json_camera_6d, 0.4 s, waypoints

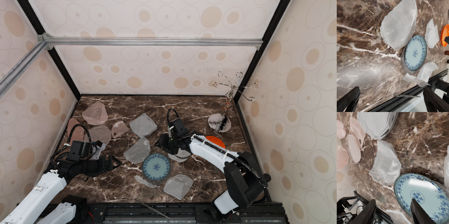R -42 177 850, -62 30 72, 74 52 42, 47. L -262 256 785, 54 26 80, 81 -41 -42, 94. Camera 893, 2 -63 -78
{"right": {"position": [-0.042, 0.177, 0.850], "rotation": [0.253, -0.796, 0.550, 0.744, 0.524, 0.415], "gripper": 0.047}, "left": {"position": [-0.262, 0.256, 0.785], "rotation": [-0.220, -0.875, 0.432, 0.811, -0.410, -0.417], "gripper": 0.094}}

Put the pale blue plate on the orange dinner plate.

{"right": {"position": [0.010, 0.225, 0.847], "rotation": [0.020, -0.795, 0.606, 0.832, 0.350, 0.431], "gripper": 0.030}, "left": {"position": [-0.262, 0.256, 0.785], "rotation": [-0.221, -0.875, 0.432, 0.812, -0.410, -0.415], "gripper": 0.095}}
